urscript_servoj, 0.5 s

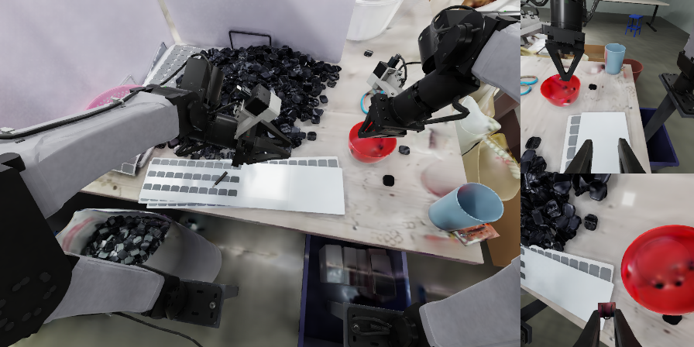R joints 2 106 89 -65 -22 -9, 376 -150 129, 11 39 -91, 23 -90 -36, 15. L joints -10 92 60 -35 71 62, 289 22 182, -4 -95 -32, -100 2 6, 26. Camera 56 5 553, 43 13 -90, 13 -99 -8
servoj([0.0384, 1.8485, 1.5561, -1.1294, -0.3855, -0.1543]) # right
rq_move(215) # right
servoj([-0.1683, 1.6082, 1.0555, -0.6099, 1.2348, 1.0855]) # left
rq_move(184) # left

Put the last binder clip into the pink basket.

servoj([0.0049, 1.7023, 1.3266, -1.1048, -0.8963, -0.9844]) # right
rq_move(222) # right
servoj([-0.1851, 1.5625, 1.0206, -0.4955, 1.2222, 1.0017]) # left
